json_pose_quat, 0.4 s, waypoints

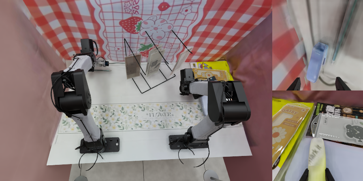R 285 -373 46, 17 -84 -52, -98 -20 1, 23. L 468 327 77, 46 37 -81, -88 7 -47, 52. Camera -30 55 799, 39 -3 -92, -4 -100 1
{"right": {"position": [0.285, -0.373, 0.046], "rotation": [0.313, 0.676, -0.550, 0.378], "gripper": 0.023}, "left": {"position": [0.468, 0.327, 0.077], "rotation": [0.309, -0.681, 0.663, -0.036], "gripper": 0.052}}

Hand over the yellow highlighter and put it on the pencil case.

{"right": {"position": [0.284, -0.372, 0.045], "rotation": [0.317, 0.676, -0.549, 0.377], "gripper": 0.051}, "left": {"position": [0.478, 0.329, 0.066], "rotation": [0.310, -0.685, 0.658, -0.039], "gripper": 0.042}}
